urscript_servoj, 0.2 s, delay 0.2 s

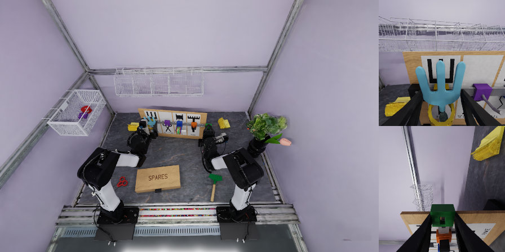R joints 26 102 37 65 31 90, 444 -186 177, 99 -10 0, 0 0 -100, 38. L joints -20 104 40 71 -13 2, 464 172 205, 99 -12 10, -12 -99 0, 65. Camera -120 -66 886, 63 0 -77, -1 -100 -1
servoj([0.4624, 1.7849, 0.6453, 1.1408, 0.5496, 1.5776]) # right
rq_move(151) # right
servoj([-0.3504, 1.8102, 0.6912, 1.2328, -0.2341, 0.0401]) # left
rq_move(77) # left

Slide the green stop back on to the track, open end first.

servoj([0.4644, 1.8082, 0.6714, 1.1360, 0.5645, 1.5776]) # right
rq_move(160) # right
servoj([-0.3505, 1.8098, 0.6912, 1.2321, -0.2341, 0.0389]) # left
rq_move(95) # left
